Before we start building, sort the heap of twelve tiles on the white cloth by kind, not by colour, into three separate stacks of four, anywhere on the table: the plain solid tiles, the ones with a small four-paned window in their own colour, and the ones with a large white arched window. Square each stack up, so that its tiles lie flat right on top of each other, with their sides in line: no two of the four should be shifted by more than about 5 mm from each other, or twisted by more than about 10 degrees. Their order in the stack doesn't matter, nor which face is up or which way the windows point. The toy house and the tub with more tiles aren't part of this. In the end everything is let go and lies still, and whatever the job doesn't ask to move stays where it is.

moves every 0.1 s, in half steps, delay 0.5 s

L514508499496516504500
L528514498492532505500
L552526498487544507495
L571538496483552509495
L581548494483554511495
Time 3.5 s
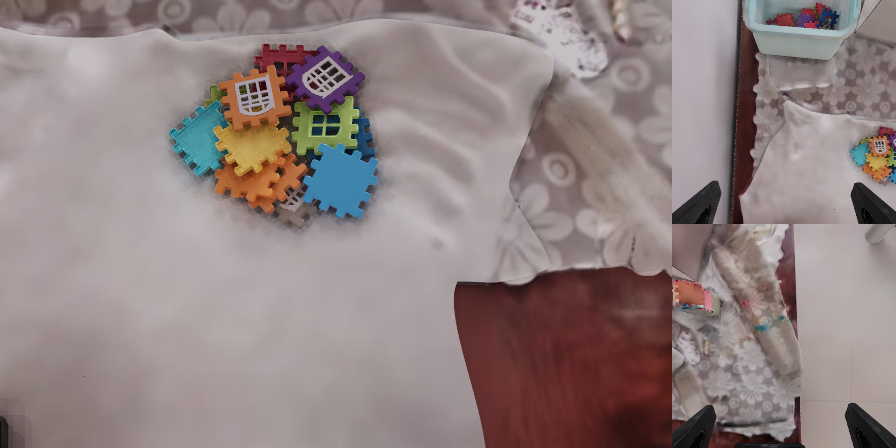C569 R601604359491589545599503514095 L405604340493589546599501513095

L583550495483554511500
L556536496489538507500
L558534503492538505500
L562536501492540505500
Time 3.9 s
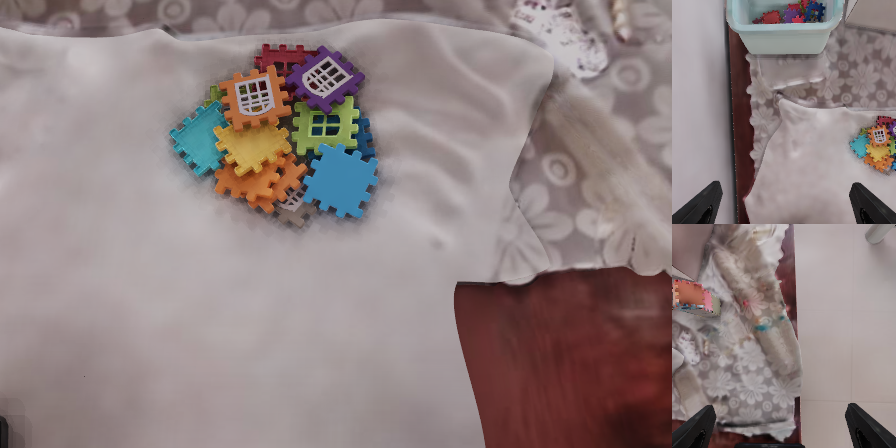C569 R601604359491589545599503514095 L411606340497590543600505497090

L554530502494534506500
L560538503492536505495
L564540503492540505495
L554534500494534506500
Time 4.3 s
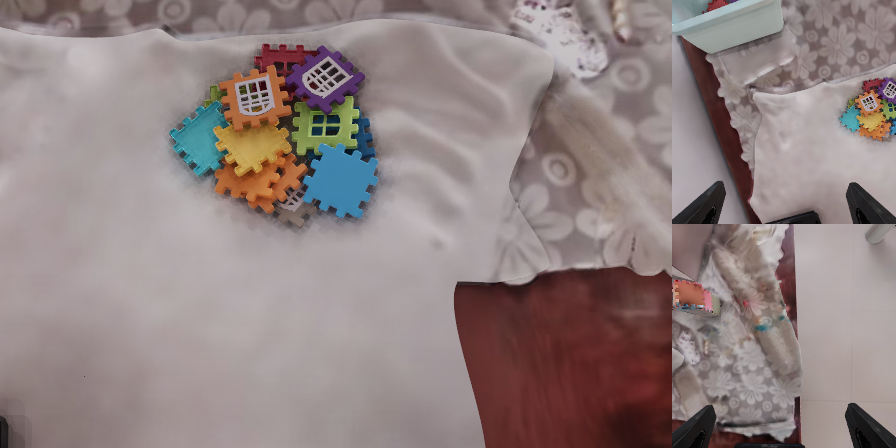C569 R601604359491589545599503514095 L422613339502593536596507474088

L558540501492538505500
L562542499490540505500
L552536500492534505500
L558542499490538505500
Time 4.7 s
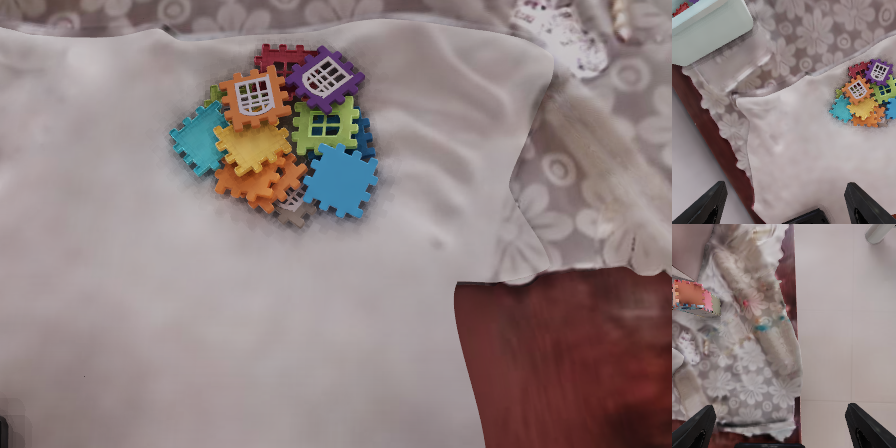C569 R601604359491589545599503514095 L431618338505595531589509456084

L562544499490542505500
L552534498492534503500
L558540499492538503493
L562540499492542503493
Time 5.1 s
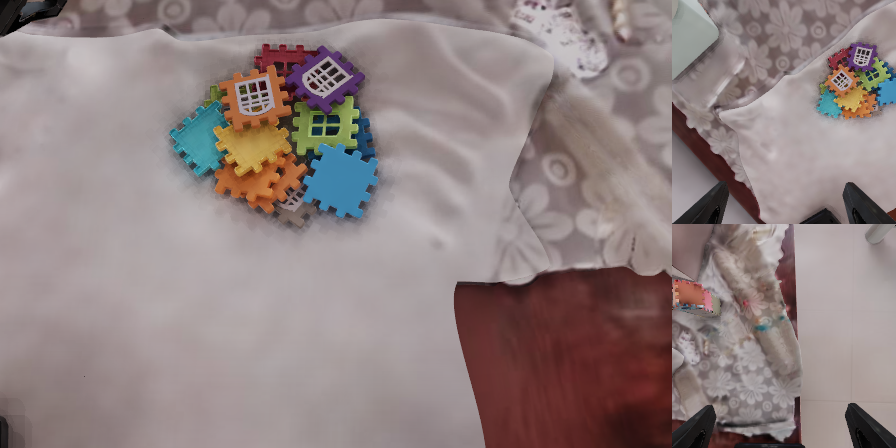C569 R601604359491589545599503514095 L440624338507597524579509440084

L552530500494534502500
L558538501492538501500
L562538501492542501500
L554528502494536500500
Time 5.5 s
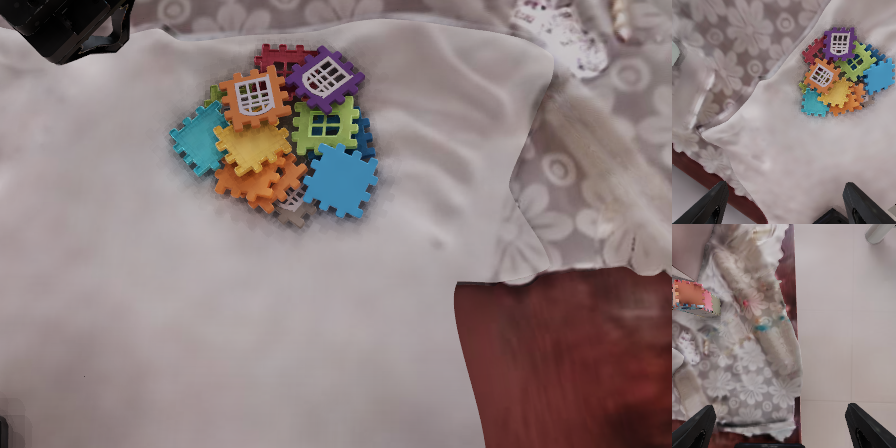C569 R601604359491589545599503514095 L448631338506598517568508427080

L560536499492540501495
L560540499490542501495
L552530500492534499500
L554542496490538501500
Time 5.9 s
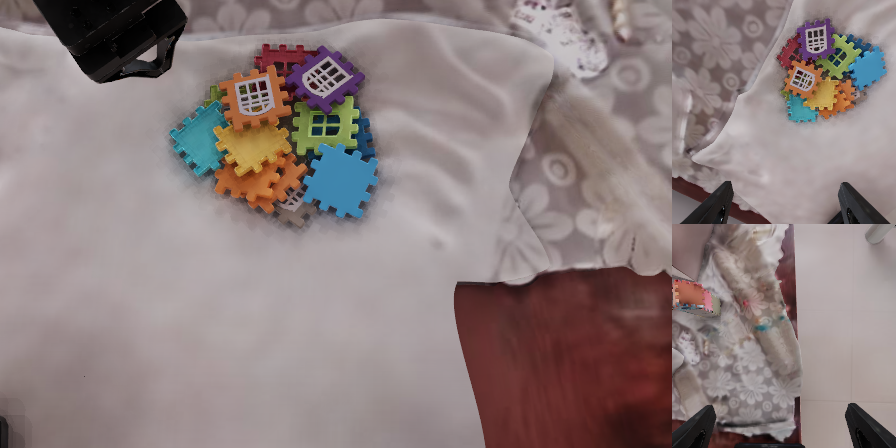C569 R601604359491589545599503514095 L455639337505599511553506416077

L555546494488542503500
L548536498490536501500
L545540494490536501500
L539536491490534501500
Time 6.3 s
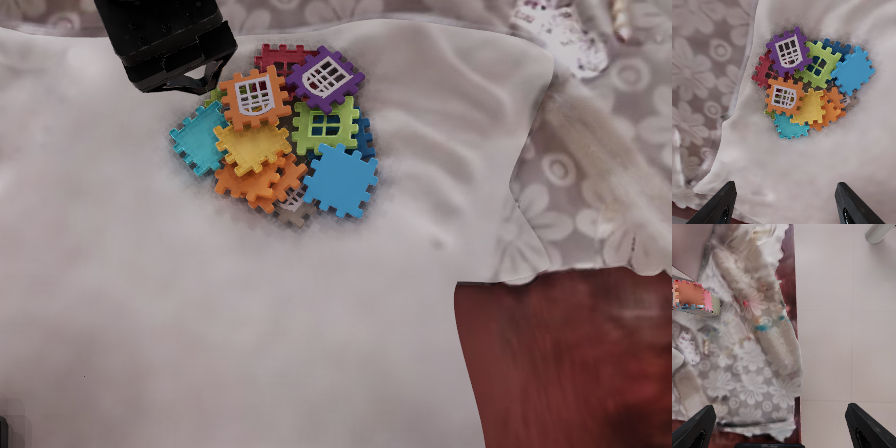C569 R601604359491589545599503514095 L464646337504600505536503407072

L541534493490534501500
L537530493492528501500
L527526492492522501500
L523520492492518499500
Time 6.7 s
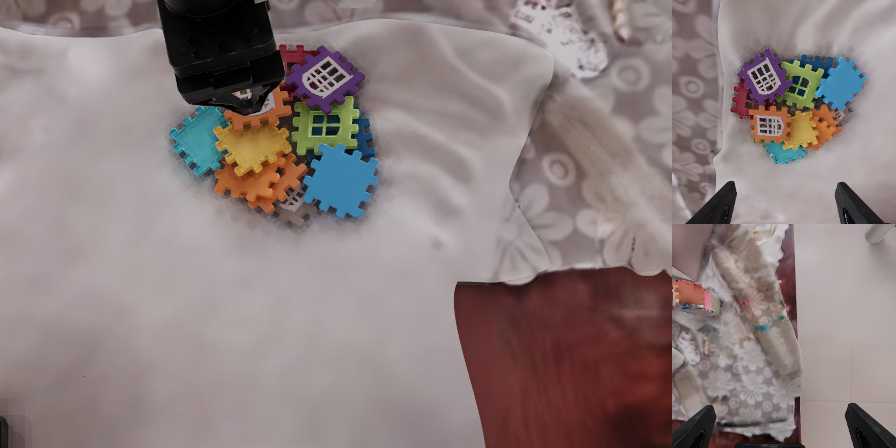C569 R601604359491589545599503514095 L470653337502600500521499402072

L521518494492516499500
L521518494492514499500
L519518491494512500500
L519516491494512500500
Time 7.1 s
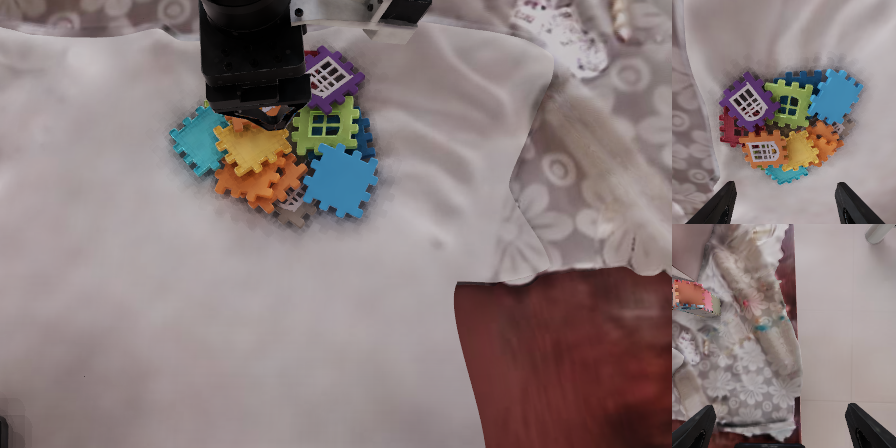C569 R601604359491589545599503514095 L475659336500600497507497400072

L519516491494510500500
L517516491494510500500
L513512493494508500500
L511506493494506500500
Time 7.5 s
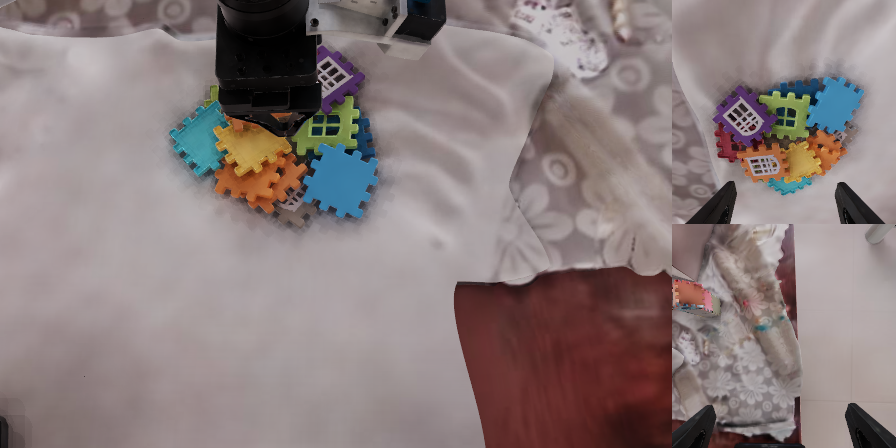C569 R601604359491589545599503514095 L477661337499600495502495400072

L509504493494504500500
L509502493494504500500
L507504491494504500500
L505504490494504500500
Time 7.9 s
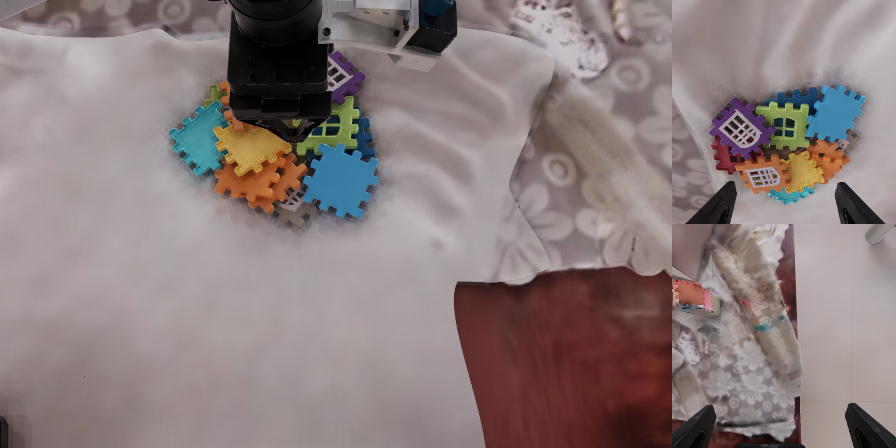C569 R601604359491589545599503514095 L479663337498600495499495400072

L501502490
L498500494
L498500496
hold
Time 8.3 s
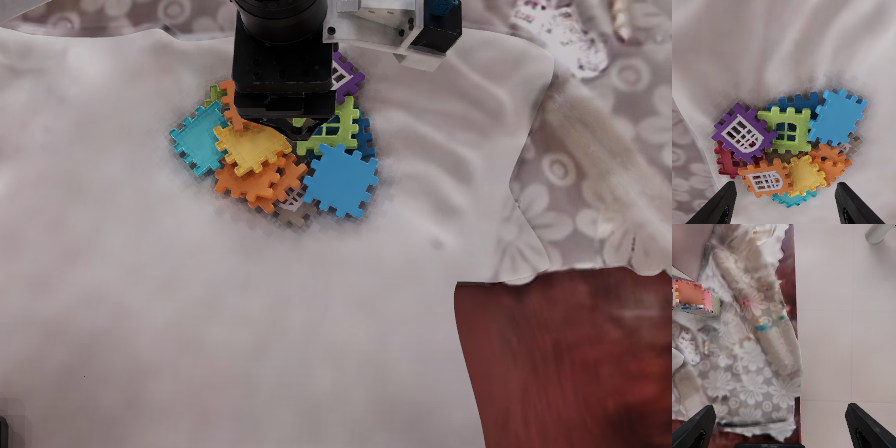C569 R601604359491589545599503514095 L480663337500600495498495400072

hold
hold
hold
L481500511500488500500
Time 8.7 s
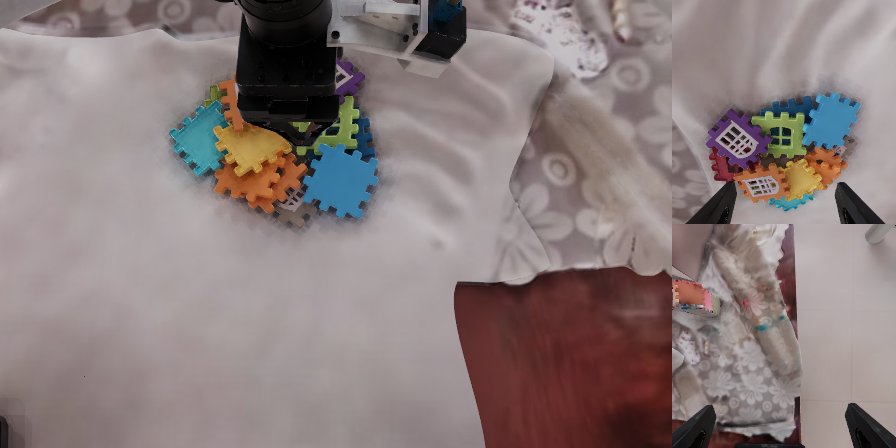C569 R601604359491589545599503514095 L480664336499600493496493400072

L464500519498476500500
L446506528498470500500
L435508535498466500500
L441502535502468496500
L464500529506472494500
L480502518507478493500
L491502513507480493500
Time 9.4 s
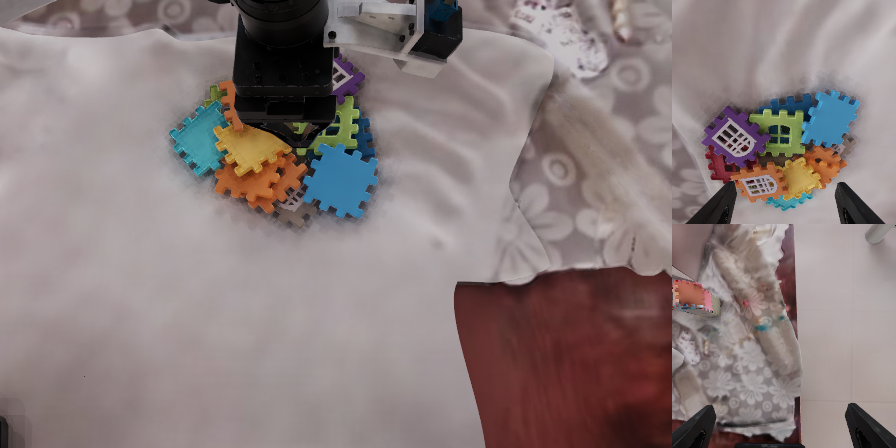C569 R601604359491589545599503514095 L477665337498600490501490400072

L495498512507484493500
L495494514509486493500
L497496514509490493500
L495498510506492494500
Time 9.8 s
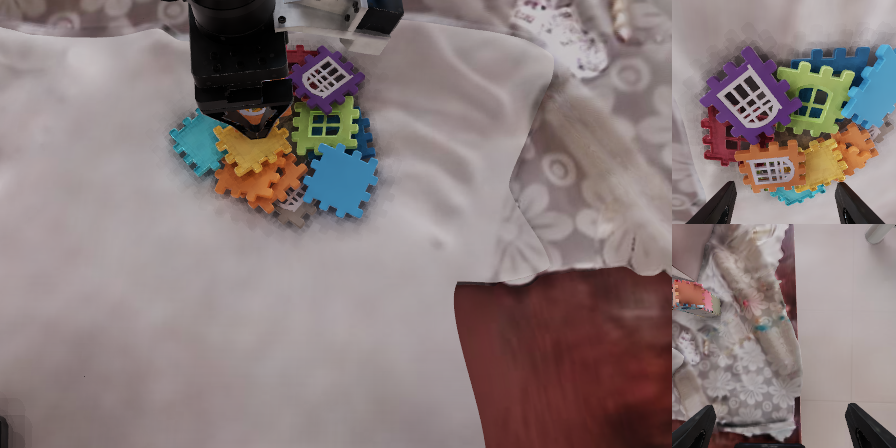C569 R601604359491589545599503514095 L469670340498599488514488402072

L497498510506492494500
L497498510506492494500
L495500508506492494500
L495496508506492496500
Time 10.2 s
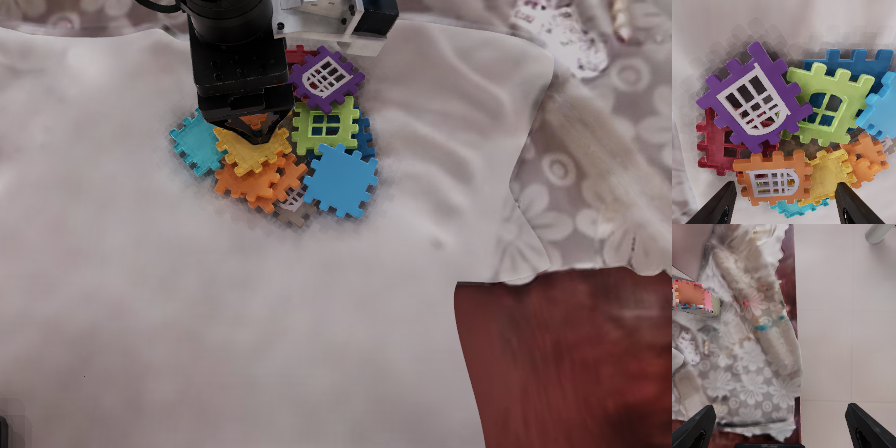C569 R601604359491589545599503514095 L469673340499599488517488402072

L495490508504492496500
L493490507504492496500
L493490507504492496500
L495490508504492496500
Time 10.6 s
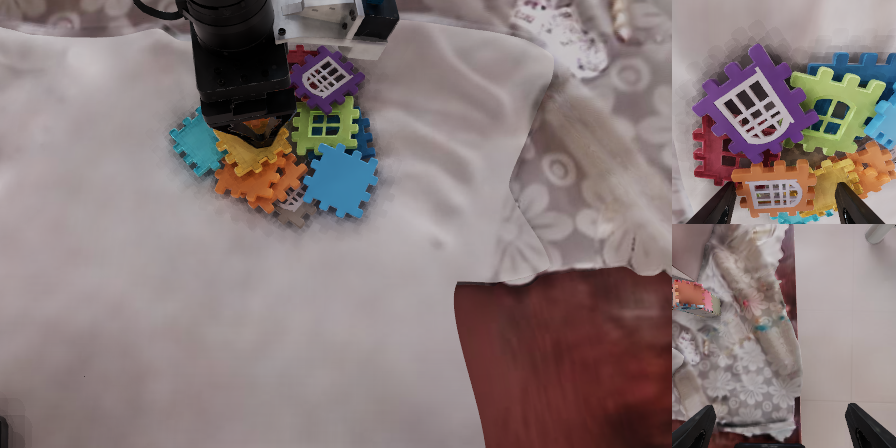C569 R601604359491589545599503514095 L469674340500599489517489402072

L495490508504494498500
L495490508504496498500
L498492506
L498492504
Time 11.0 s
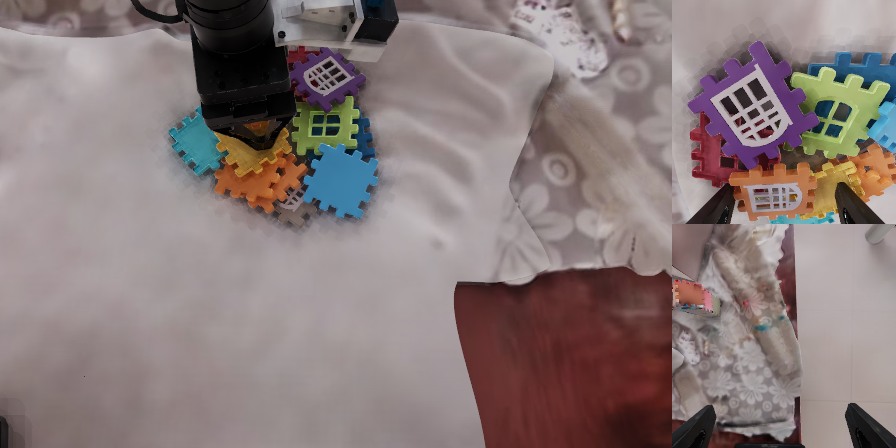C569 R601604359491589545599503514095 L469675340500599489518489402072

L500494502
hold
hold
hold
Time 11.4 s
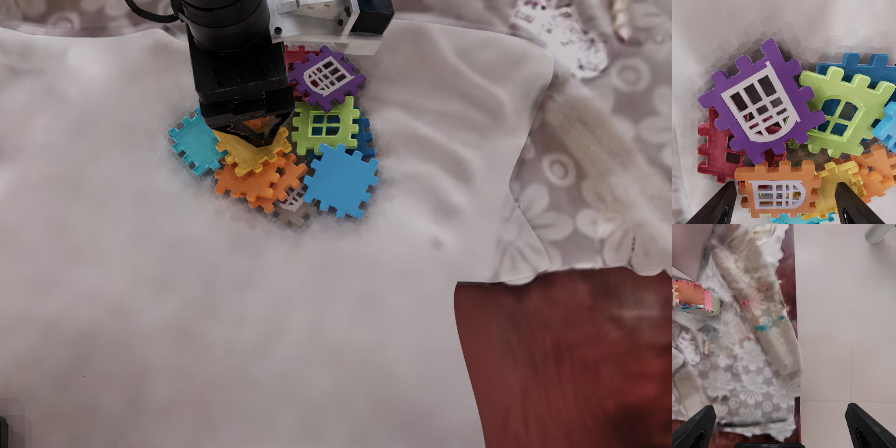C569 R601604359491589545599503514095 L468674341502599490521490403072

L498500500500502500470
L498500500500502500470
L498500500500502502485
L498500500500500502492
L498500500500500500492
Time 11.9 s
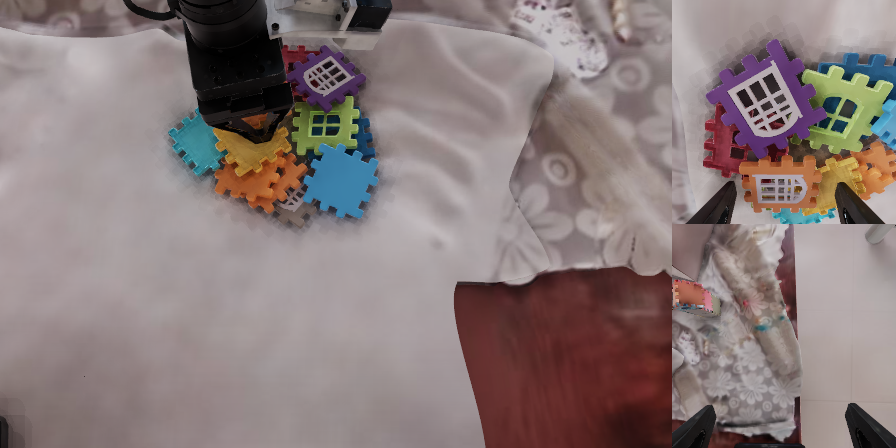C569 R601604359491589545599503514095 L468674341502600491521490403072

L500500500500500500492
L500490500
L500480500
L500456502
